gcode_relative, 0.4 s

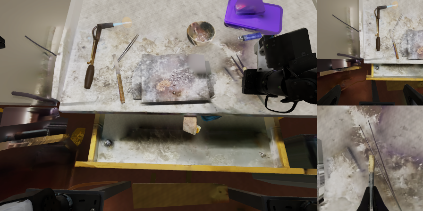R 360 -206 47, 51 0 -86, -2 -100 -1, 6. L 269 354 315, 46 0 -89, 1 -100 1, 95. Camera 94 54 514, 36 3 -93, 3 -100 -2

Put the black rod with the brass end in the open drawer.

T1 G91 G1 X-46.6 Y10.8 Z25.0 A-0.5 B-0.5 C0.9 S0.0
